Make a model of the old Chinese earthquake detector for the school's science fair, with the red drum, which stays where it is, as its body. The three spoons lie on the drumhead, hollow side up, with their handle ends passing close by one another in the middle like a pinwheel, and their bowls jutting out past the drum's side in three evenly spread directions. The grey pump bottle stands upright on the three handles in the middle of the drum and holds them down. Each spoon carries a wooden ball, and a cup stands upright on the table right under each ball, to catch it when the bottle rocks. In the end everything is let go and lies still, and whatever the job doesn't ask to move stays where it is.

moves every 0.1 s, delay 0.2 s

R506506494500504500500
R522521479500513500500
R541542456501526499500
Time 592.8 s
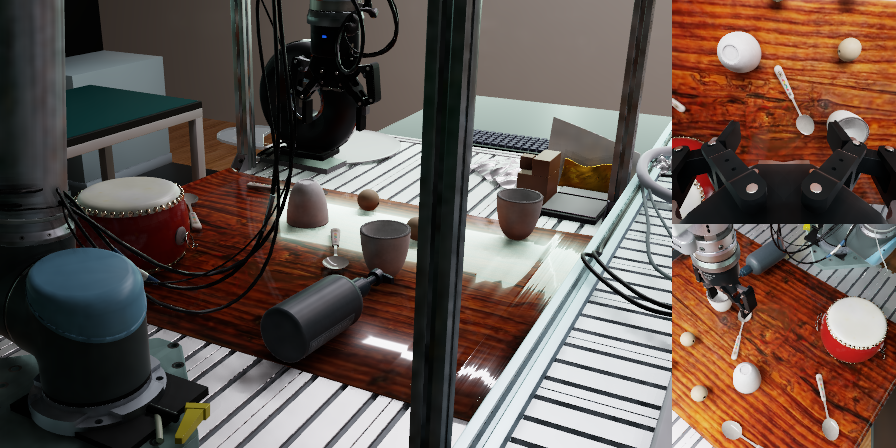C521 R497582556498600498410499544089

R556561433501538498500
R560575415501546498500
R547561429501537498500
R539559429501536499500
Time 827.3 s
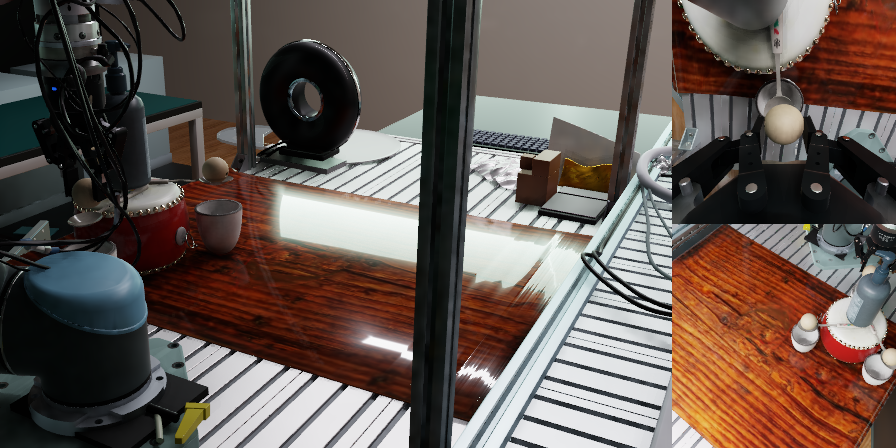C521 R412592504500600500407500537042

hold
hold
hold
hold
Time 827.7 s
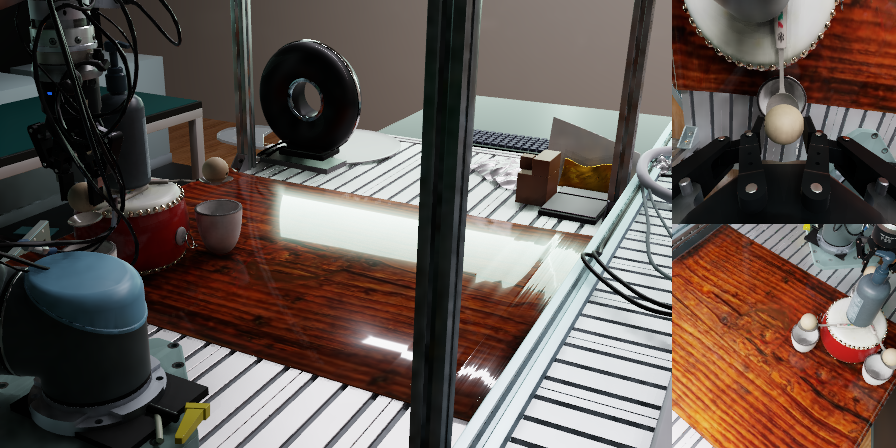C521 R412593503500600500407500536042

hold
R500501501
R500502501
R499504501
R499505500
R499505500
R499505500
R499505500
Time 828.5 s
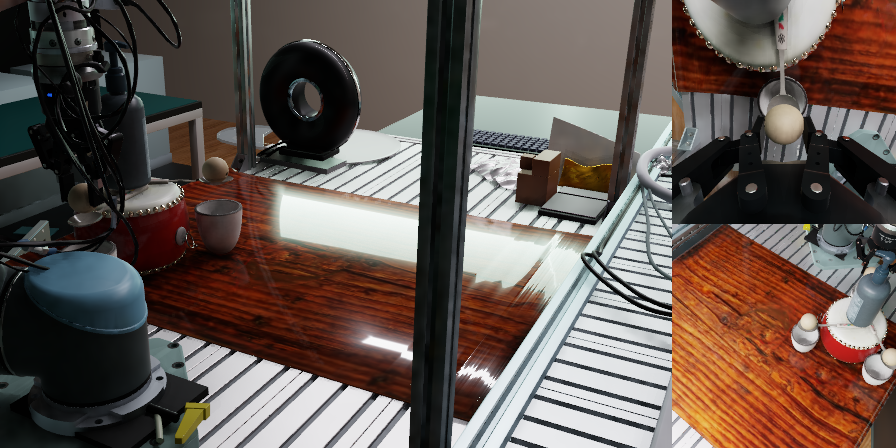C521 R411593504500600500407500537042

R499504500
R499504500
R499504500
R499505500
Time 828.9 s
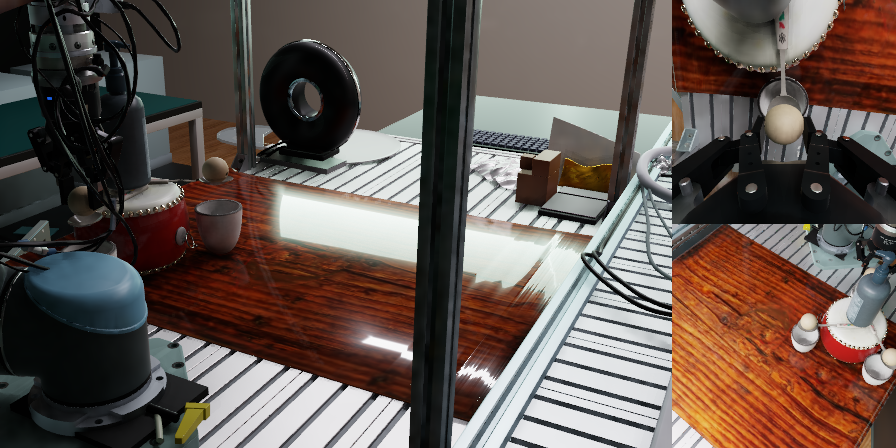C521 R411594504500600500407500537042

R499504500
R500504500
R500504500
R500504500
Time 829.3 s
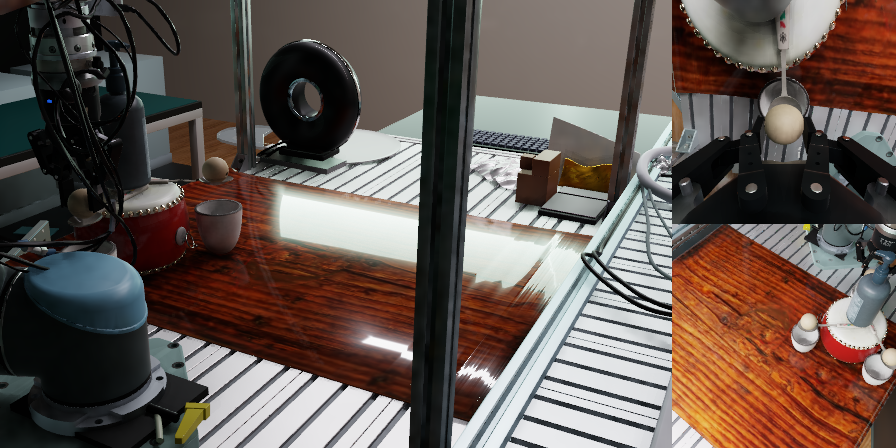C521 R411595504500600500407500537042

R500503499
R500502499
hold
hold
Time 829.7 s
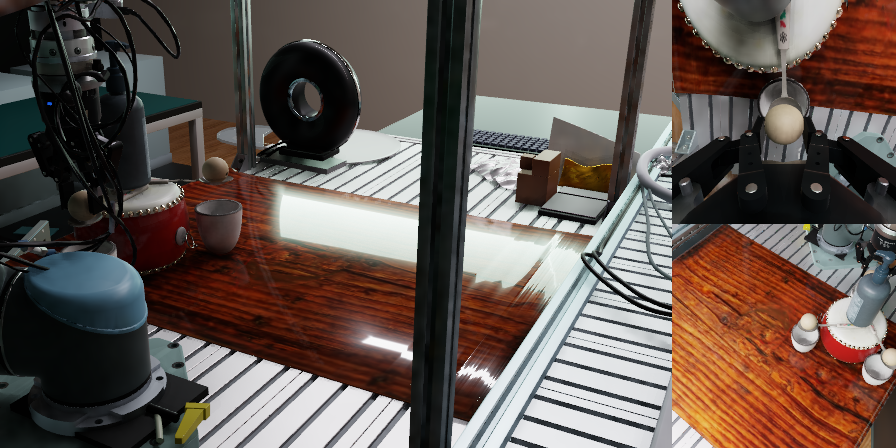C521 R411596504500600500407500537042

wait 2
R500500500500500500515
R500500500500500500515
R500500500500500500515
R500500500500500500515
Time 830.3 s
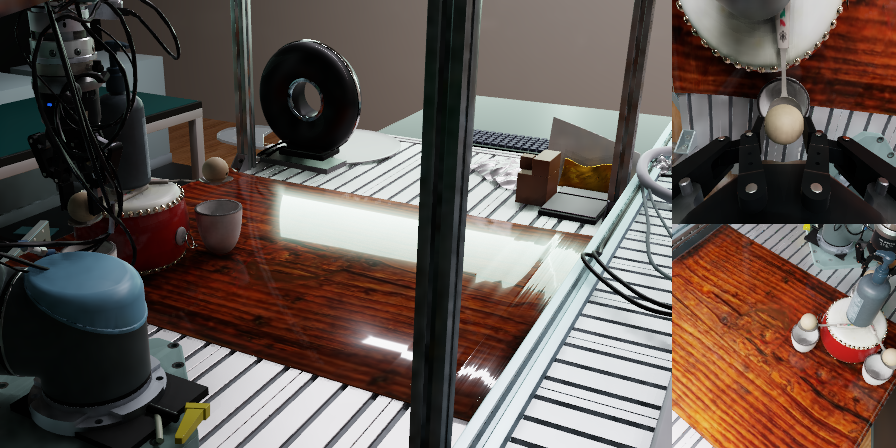C521 R411596504500600500407500537042

R500500500500500500514
hold
R500496500
R500491500
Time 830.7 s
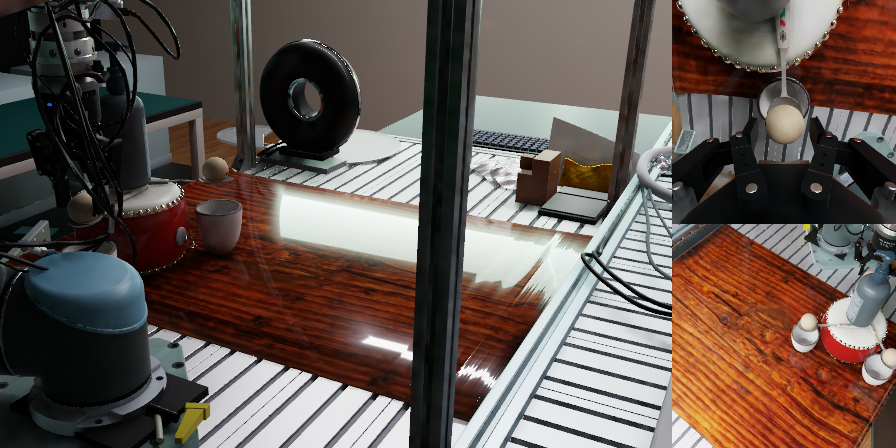C521 R411596504500600500407500537056

R500481500
R500471501
R497457485500500500533
R494446470500500500533
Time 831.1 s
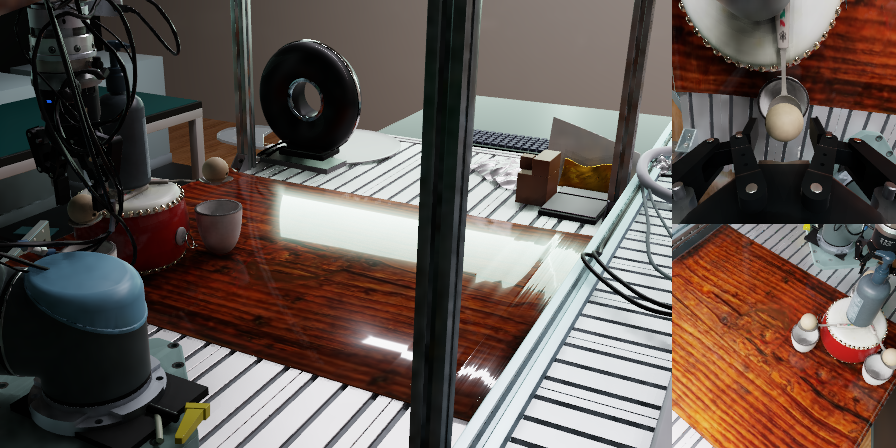C521 R411594504500600500407500537056

R491440452500500500533
R488438438500500500533
R490453449500500500521
R489455443500500500505
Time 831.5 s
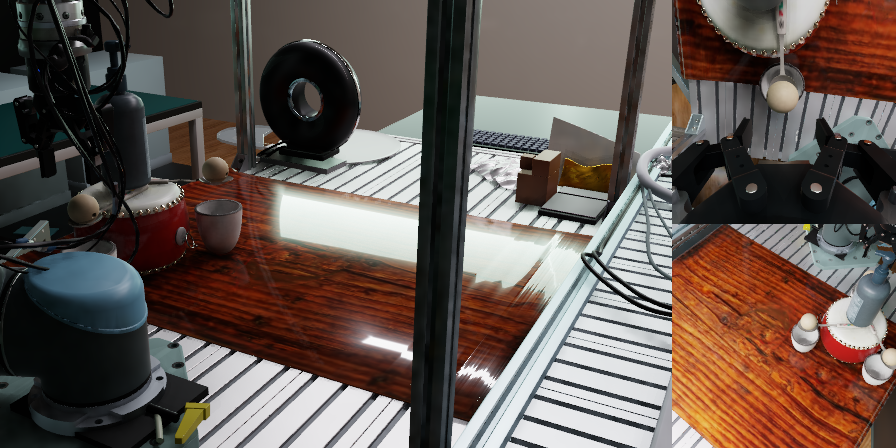C521 R409581496500600500407500536085

R488456439
R491465451
R494475464
R497485479
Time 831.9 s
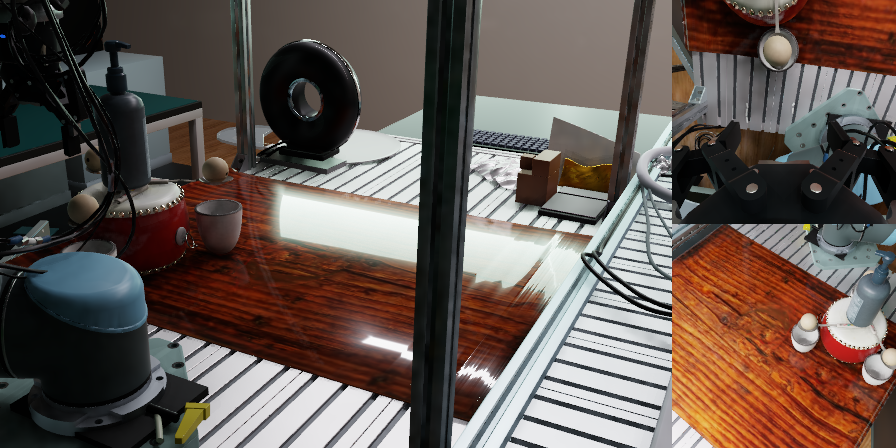C521 R407571484500600500407500536089

R499492489
R499496495
R500497498
hold
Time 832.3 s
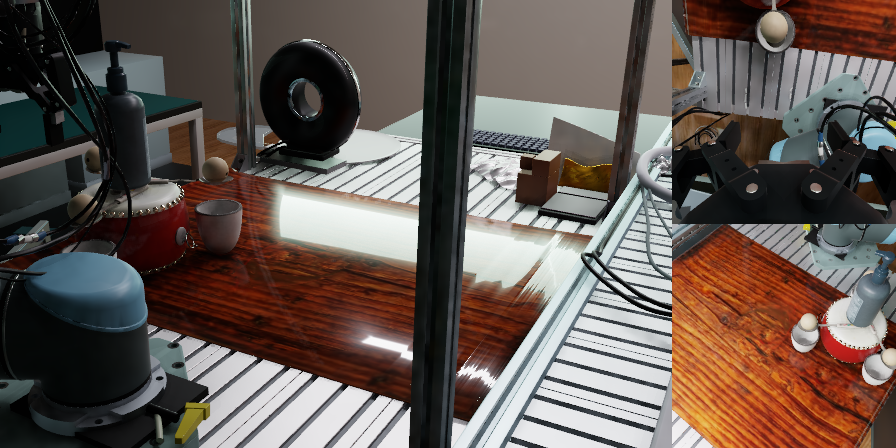C521 R405567478500600500407500536089

hold
hold
hold
hold
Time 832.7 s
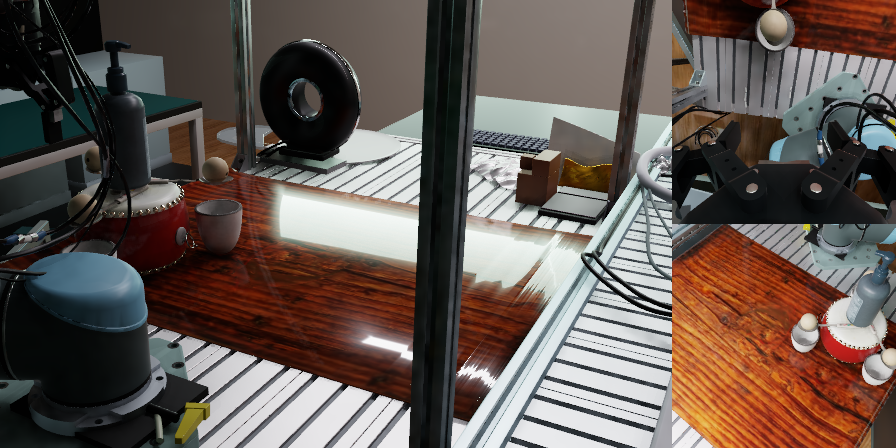C521 R405566477500600500407500536089

hold
hold
hold
hold
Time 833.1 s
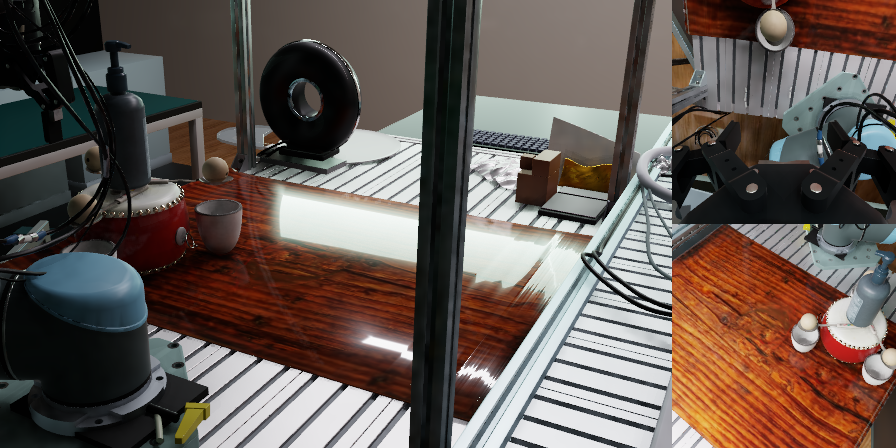C521 R405566477500600500407500536089

hold
hold
hold
hold
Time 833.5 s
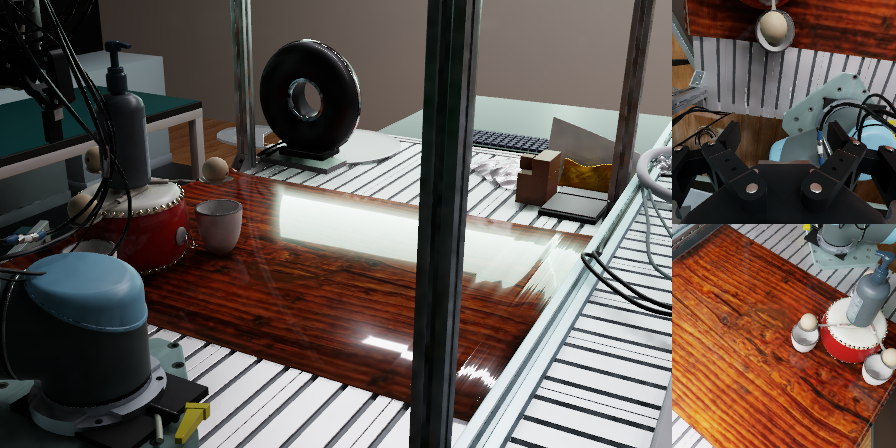C521 R405566477500600500407500536089

hold
hold
hold
hold
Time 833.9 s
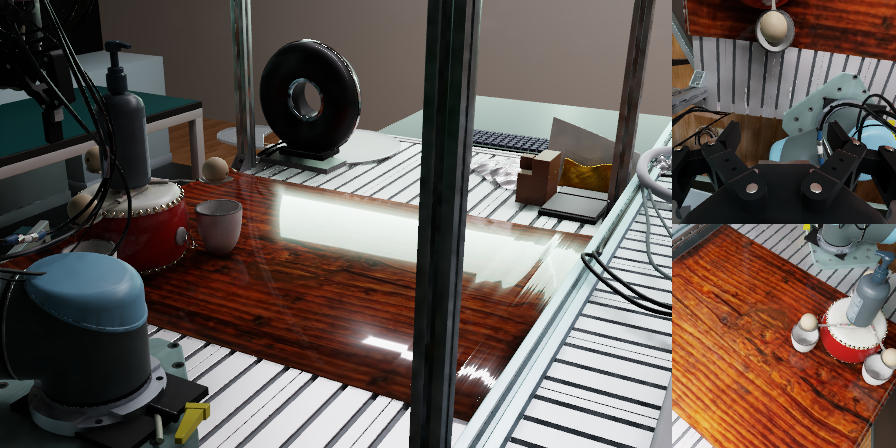C521 R405566477500600500407500536089

done
